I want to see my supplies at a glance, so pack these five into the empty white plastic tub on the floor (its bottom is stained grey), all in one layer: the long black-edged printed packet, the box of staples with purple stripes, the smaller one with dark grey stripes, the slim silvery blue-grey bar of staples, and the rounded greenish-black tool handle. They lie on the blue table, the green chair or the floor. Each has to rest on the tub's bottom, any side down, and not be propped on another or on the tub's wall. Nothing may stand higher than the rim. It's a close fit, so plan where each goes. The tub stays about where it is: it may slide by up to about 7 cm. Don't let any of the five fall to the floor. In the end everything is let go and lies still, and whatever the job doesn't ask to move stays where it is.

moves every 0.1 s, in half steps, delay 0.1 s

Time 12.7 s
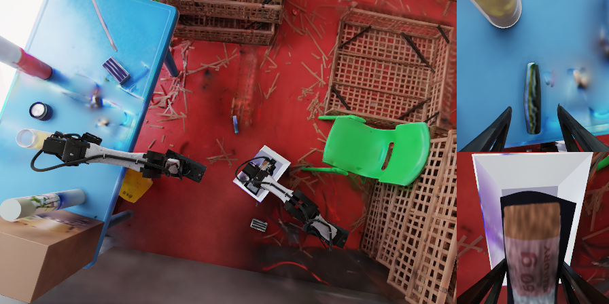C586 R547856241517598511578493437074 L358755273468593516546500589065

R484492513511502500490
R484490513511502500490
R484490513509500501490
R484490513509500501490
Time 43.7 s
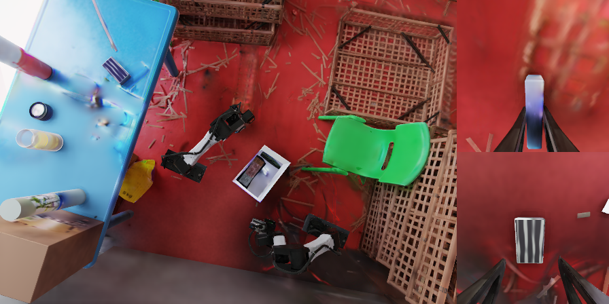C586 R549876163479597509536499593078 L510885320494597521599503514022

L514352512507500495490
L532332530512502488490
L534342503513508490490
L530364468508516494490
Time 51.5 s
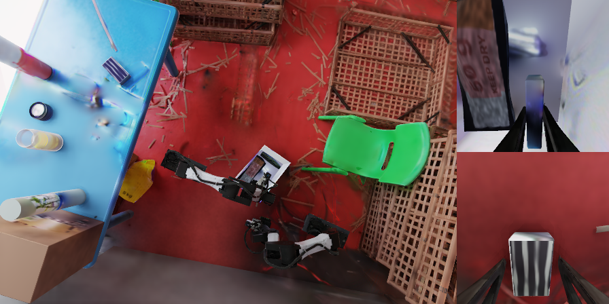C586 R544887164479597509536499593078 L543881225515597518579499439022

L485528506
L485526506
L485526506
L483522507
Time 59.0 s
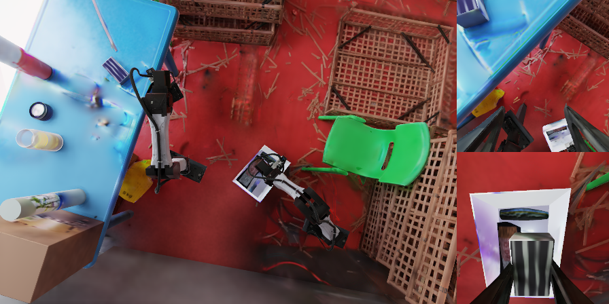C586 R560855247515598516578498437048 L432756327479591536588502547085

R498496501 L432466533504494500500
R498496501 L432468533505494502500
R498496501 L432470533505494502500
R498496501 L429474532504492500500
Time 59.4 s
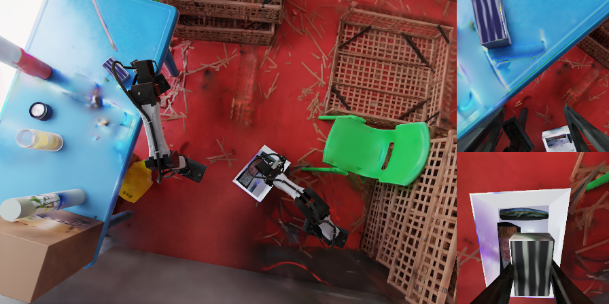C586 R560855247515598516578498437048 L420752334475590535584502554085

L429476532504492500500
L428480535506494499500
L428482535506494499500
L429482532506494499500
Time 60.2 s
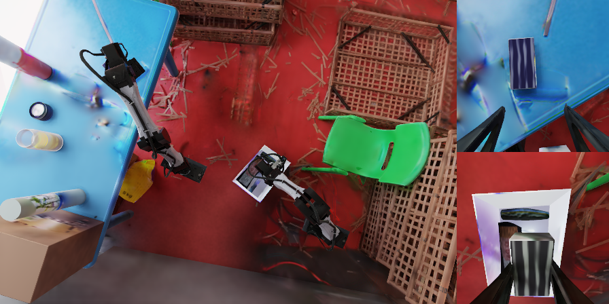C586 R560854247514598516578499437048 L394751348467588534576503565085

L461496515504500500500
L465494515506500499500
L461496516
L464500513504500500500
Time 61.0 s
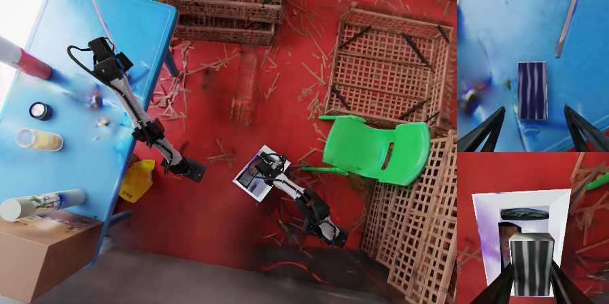C586 R560854247514598516578499437048 L382754355465587534573503569085

L489496500
L492502497503500497500
L492506497
L494502496
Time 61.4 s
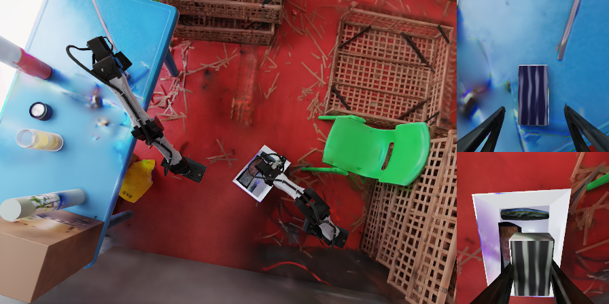C586 R560854247514598516578499437048 L380755356464587533572503569085

L497490493
L499480492
L499478492
L499478492
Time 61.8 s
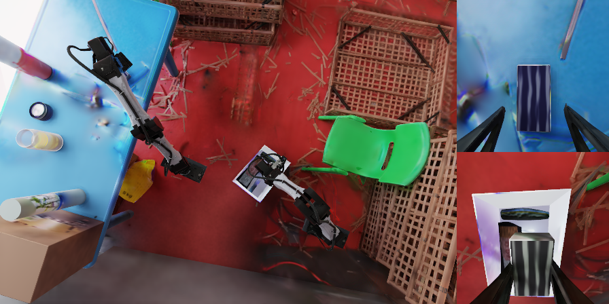C586 R560854247514598516578499437048 L380758356465588532572503569085

L499478492506502498500
L499478494
L502478495
L504488498
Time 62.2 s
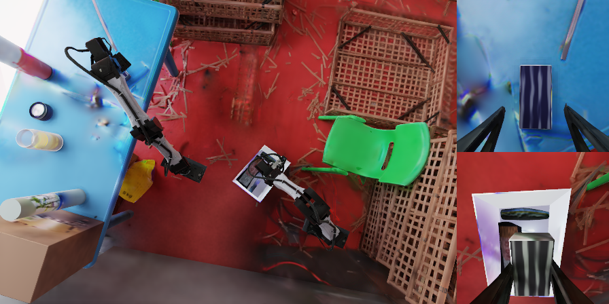C586 R560854247514598516578499437048 L379757355466588533572501569085

L504496498
L501496497
L501496497
L501494497
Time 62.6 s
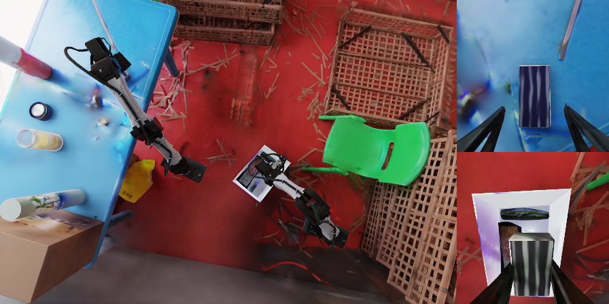C586 R560854247514598516578499437048 L379756355467588534573501569085

L499496498
hold
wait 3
R507530495504500498490 L506518493495500493500
R511558489506500498490 L514536487488502488500
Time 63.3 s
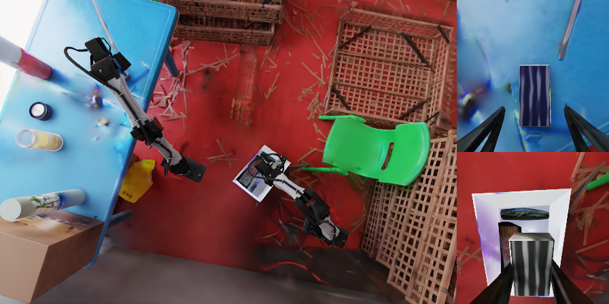C586 R560854247514598516578499437048 L379756355467588534573501569085

R517566484504500494490 L516542487486502487500
R526590474498500490490 L512544493486502488500
R529612470496500486490 L506546499489500489500
R532618467496500484490 L504550500487500490500
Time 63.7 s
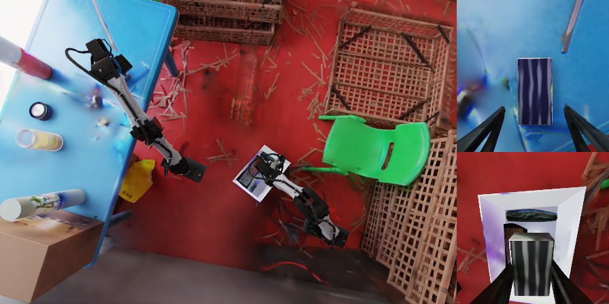C586 R558860249510597522578506438048 L381759353471590531573501568085

R532602467494500485490 L503546501488500492500
R526584474497500488490 L501542502490500491500
R520574481498500490490 L501542502490500491500
R518572481498500490490 L499542503490500491500
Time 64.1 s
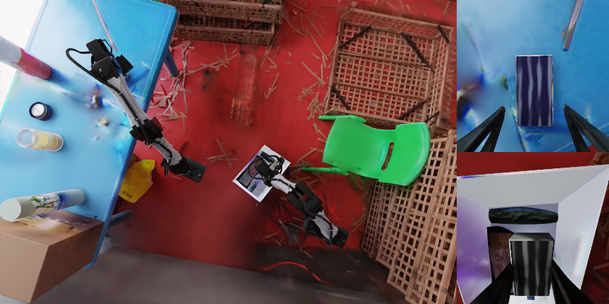C586 R560870247512597520578503438048 L381760353472591530573501568085

R516572482498500490490 L499542503491500493500
R511564489501500491490 L500540504491500493500
R508554492501500493490 L500540504489500494500
R508550492501500493490 L498536505491500495500
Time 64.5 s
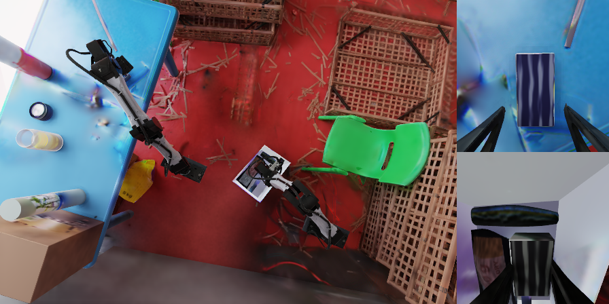C586 R561877246514597519578501438048 L381761353473592529573500568085

R510548493501500493490 L499532507492500497500
R512546493501500493490 L500522504
R517542495499500494490 L501514502
R522540500499500494490 L501510502
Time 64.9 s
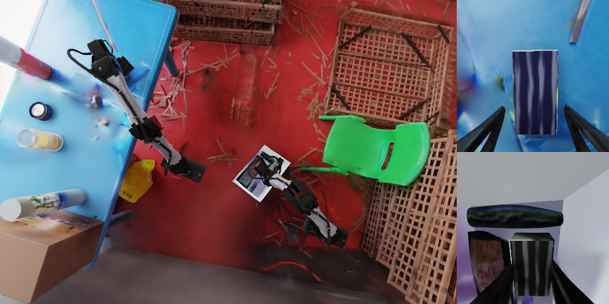C586 R561880246513597519578502438048 L381765353474593526573501568085

R522536501499500494490 L500504504
R520536496499498492490 L500502504
R520534496499498492490 L502502504
R519536494499500492490
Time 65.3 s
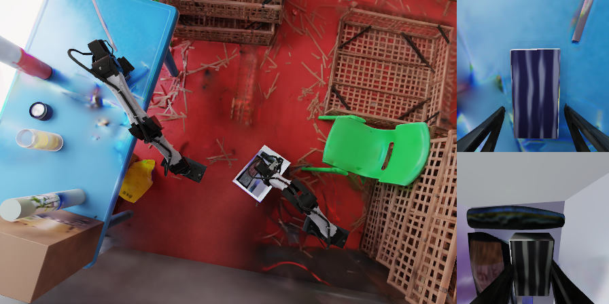C586 R561880247513597520578502438048 L381766353475594525573501568085

R520536491499500492490 L501496502
R520536491499500492490
R519528490499500492490
R512516497
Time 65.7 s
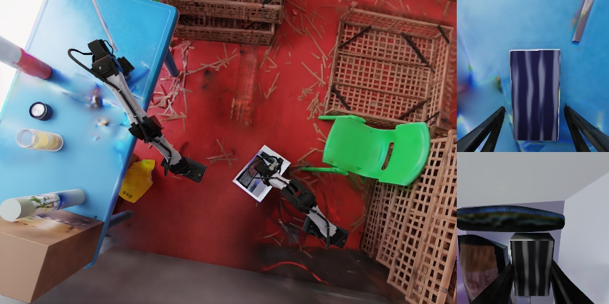C586 R562883246515597519579500438048 L381766353475593525573501568085

R503504503
R498498505
R500498504
hold
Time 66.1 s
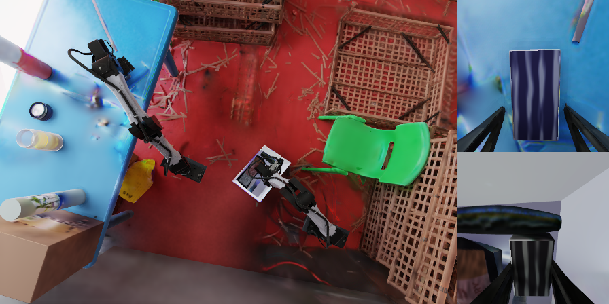C586 R563885245516597519579499438048 L381766353475593525573501568085

R499498503501500502514 L500498500502500499460
R499500503501500502514 L500498500502500499460
R500500500500500500512 L502498499500500500460
R502500495 L502498499500500500460
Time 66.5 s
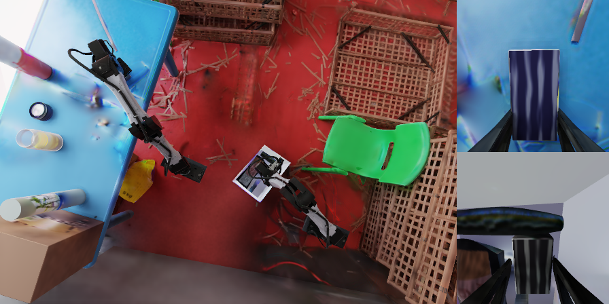C586 R563885246516597521579500438061 L381766353475593525573501568054

R501502493 L500498500500500500460
R501502491 L499498498500500500460
R501502493
R501502493
R498492494
R497482497
R496470500 L500484500505500502490
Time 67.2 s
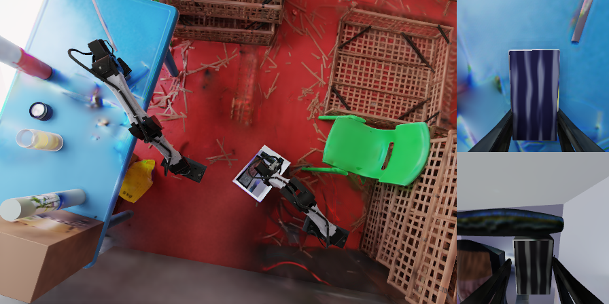C586 R563884247517596521578500438061 L381766353475593525573501568054

R492460506 L501470502509500505490
R490422507 L517436493515504509490
R488390507 L532402484521508513490
R487378510504498509500 L554398468522510510490
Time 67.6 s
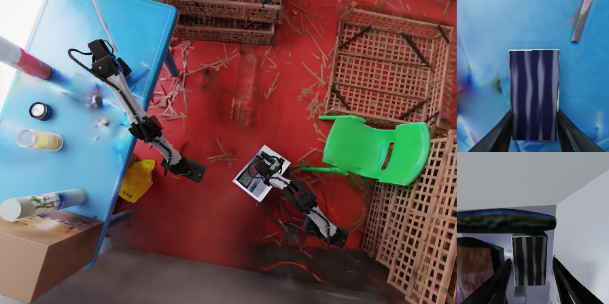C586 R564879246519597519578497438061 L381766353475593525573501568054

R486384513504498516500 L577398456522512510490
R494400502500496515500 L584410451519512509490
R503410497498492520500 L583436454515512504490
R501410497499488529500 L579460456509510501490
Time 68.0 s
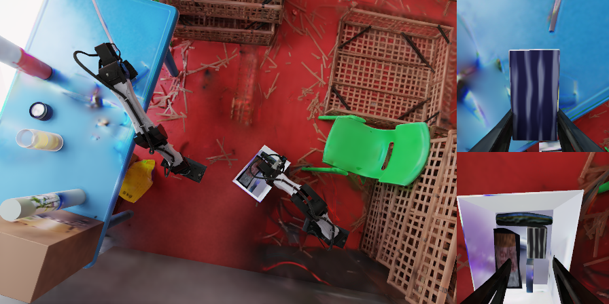C586 R562862248513597521579503439061 L393756347475591532578500563054

R497408499500484535500 L577472456508510499490
R491404504503482542500 L578472458508510499490
R489406500502480545500 L579468456513510499490
R490408498502478545500 L579468456517508499490
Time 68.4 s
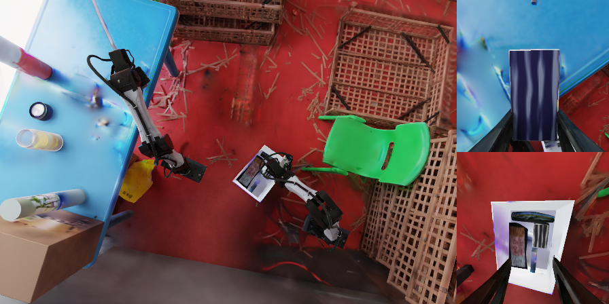C586 R564848250495597524580518443061 L406755341479593531582499557054

R488408497502476545500 L578472454520508500490
R486408497504476546500 L579478456522510500490
R486406497506476545500 L578486454521510498490
R485404496507478543500 L576492454520510496490
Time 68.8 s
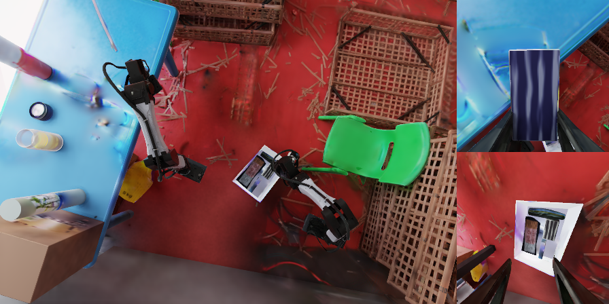C586 R564834252473593526578537450061 L419755334482591538586496551054

R484406494506478541500 L574494455519510494490
R483428492504482531500 L573498458519510494490
R486450488503486523500 L576502459518510492490
R489468485500488515500 L574504460518510492490
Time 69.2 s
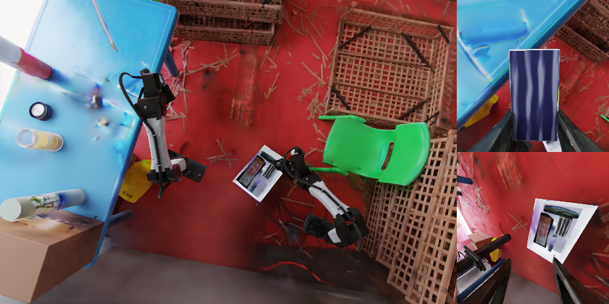C586 R564822255456586528574551457061 L432757327488589544590491543054

R493476483500492511500 L570510459518510490490
R496482486499494509500 L568514460519510488490
R496484486499496507500 L566516461516510487490
R496488486498496505500 L567520463515512485490
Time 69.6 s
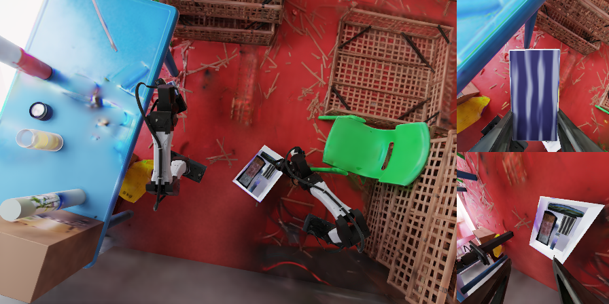C586 R563820254453584527573554459061 L444761321496587550593484534054

R496488486500496504500 L568524465514512483490
R497488488501496506500 L567528463514512483490
R498490490 L567530463512512482490
R498494494 L565530464511512480490
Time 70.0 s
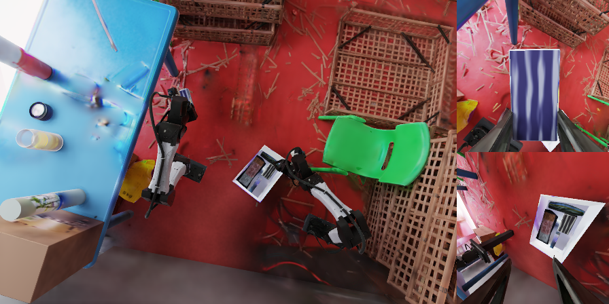C586 R563819253452584526573555460061 L456767314508584553594477524054

L564530466511512480490
L563530464508514479490
L565532464508514477490
L563532464507514475490
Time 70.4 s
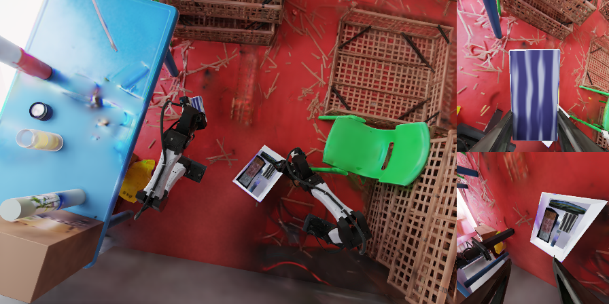C586 R562818252450583525573556460061 L468774308520582554594468513054

L564532462505514476490
L563532458502514475490
L563532458501514476490
L558532453499514477490
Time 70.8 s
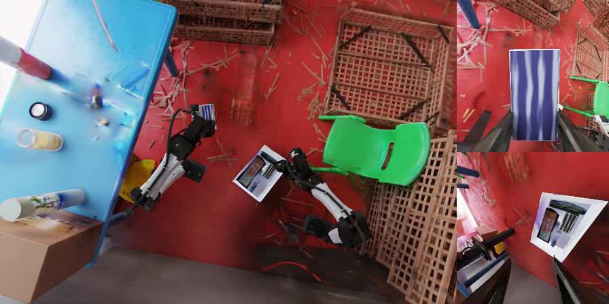C586 R562818253450583525573556460061 L479781301534578552591459503054

L557532450498514475490
L555532450498514475490
L554532449496514476490
L554532449494516476490
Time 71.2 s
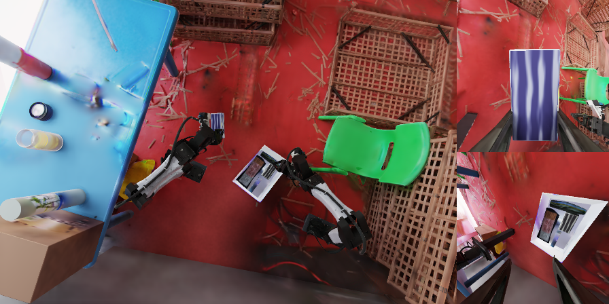C586 R562818253450583525573556460061 L488788293547575546586450494054

L552532448492516477490
L552532448492516477490
L553532445491516478490
L553532445489516479490
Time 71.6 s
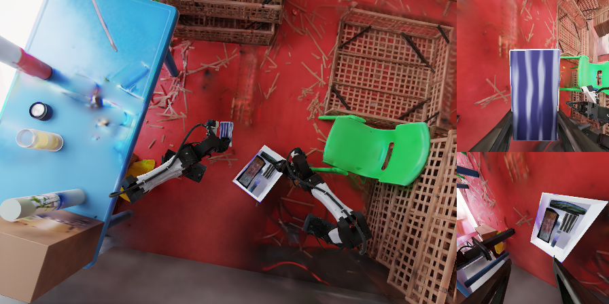C586 R562818253450583525573556460061 L497795284559572536580441487054

L551534446488514481490
L551540446487516484490
L550540444487516484490
L550540444487516486490
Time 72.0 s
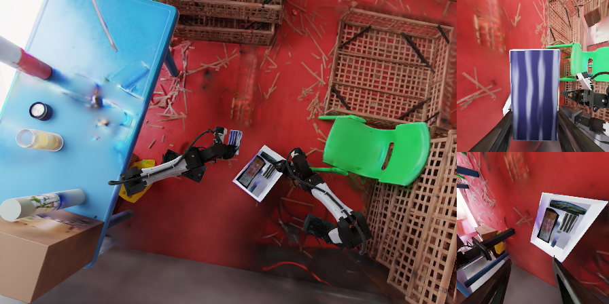C586 R562818253450583525573556460061 L507801275569568526572433482054

L549542442486514487490
L546542444486514488490
L546542445487514490490
L546542445488514492490
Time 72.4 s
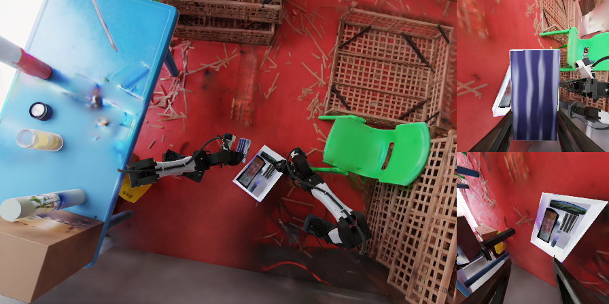C586 R562818253450583525573556460061 L516808265575564515566428479054

L547542447488514492490
L548544449490514491490
L549544451491512493490
L547544452491512495490
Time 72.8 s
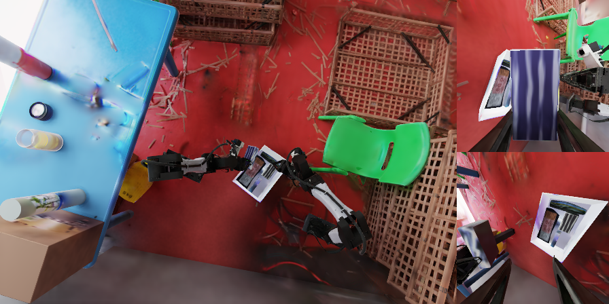C586 R562818253450583525573556460061 L525816257579561506561424478053

L556538459493512494490
L572522465495510489490
L576510470497508484490
L559502475498506486490
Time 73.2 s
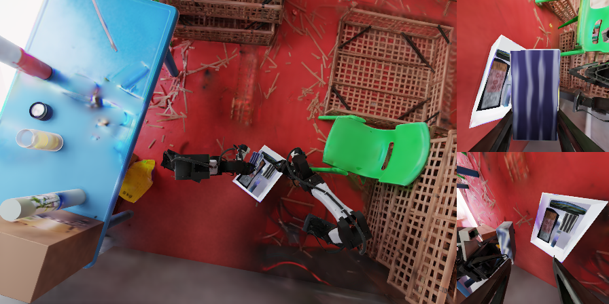C586 R562818253450583525573556460061 L533827251578562499560424477053

L549502483500506489490
L545498489500504489490
L549494492501504487490
L543490493501504487490
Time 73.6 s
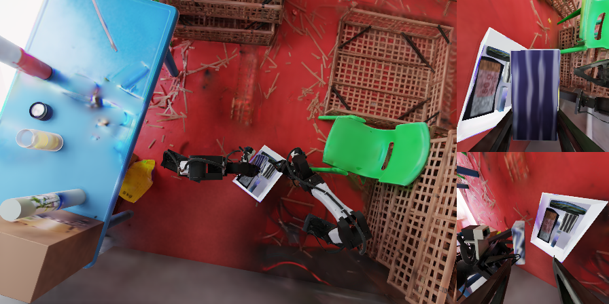C586 R562818253450583525573556460061 L539831248579561497559423476053

L536490493502504488490
L532488493502504488490
L534486492502504488490
L534484492503504488490
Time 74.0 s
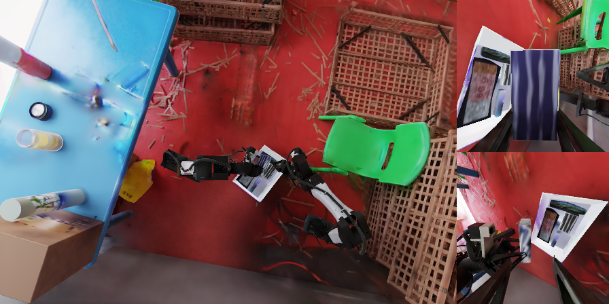C586 R562818253450583525573556460061 L542833248579561497558422476053

L533484490503504488490
L527482493503504488490
L522480495502504490490
L518478497502504490490
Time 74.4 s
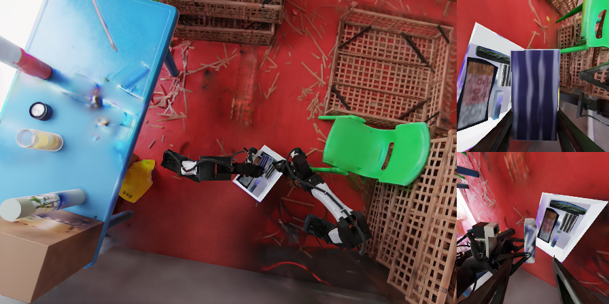C586 R562818253450583525573556460061 L544834247580560496557422475053

L520476496502504490490
L518478497502504490490
L516478497502504490490
L513482499502502490490
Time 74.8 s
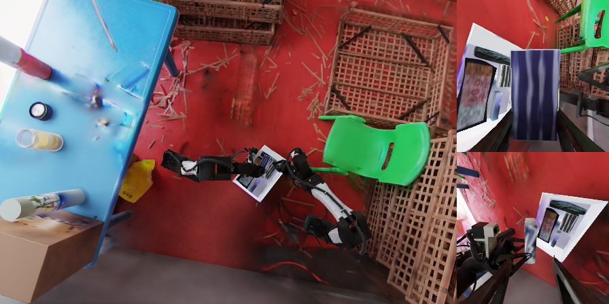C586 R562818253450583525573556460061 L545834247581559496556421475053

L510484498501502493490
L506490499
L502496499
L502496499
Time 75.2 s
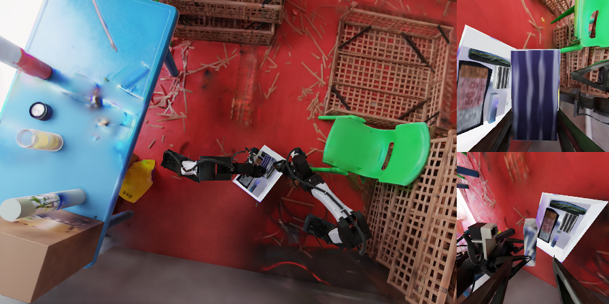C586 R562818253450583525573556460061 L546832247582557496554420473053

L502496499
L502496499
L502496499
L502496499
L502496499
L502496499
L502496499
L502496499
R488516507501502502500 L502496499
R478532516502506504500
R473548514499508503500
R479568502490508498500
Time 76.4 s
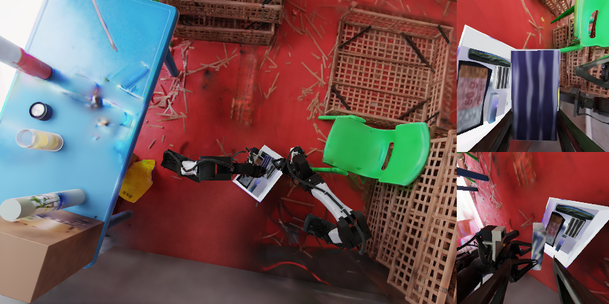C586 R561816256447579531570561463061 L547832247582557496554420473054

R480568493488506497500
R486552493490504496500
R487544495492502497500
R486540497492502497500
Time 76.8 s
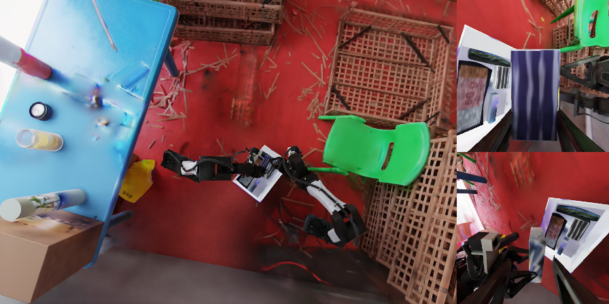C586 R558822258448579531569561461061 L547832247582557496554420473054

R483542496492502497500
R482540499494500496500
R481534502
R480532504
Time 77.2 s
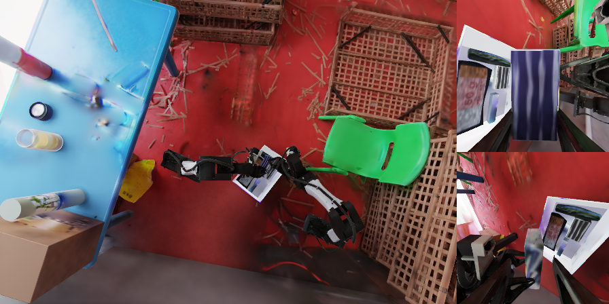C586 R557826257448580530569560459061 L547832247582557496554420473054

R481528506
R482522508
R484516509
R484512509
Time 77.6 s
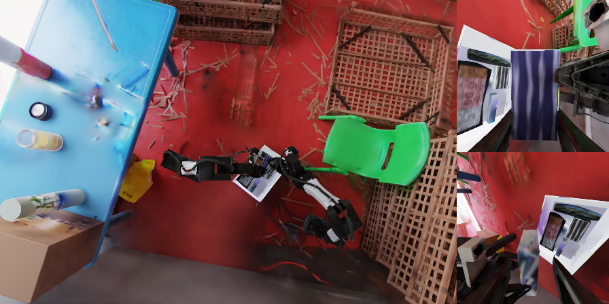C586 R557829257449581530570559459061 L547832247582556496553420473054

R483512507
R483512507497502499460
R483512507497502499460
R489510505497500499460
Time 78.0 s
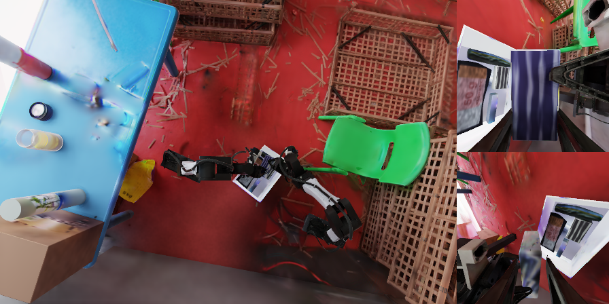C586 R556829258449581530569559459033 L547832247582557496554420474054

R494508501497500499474
R496508500497500499477
R496506500499500498478
R496504500499500498479
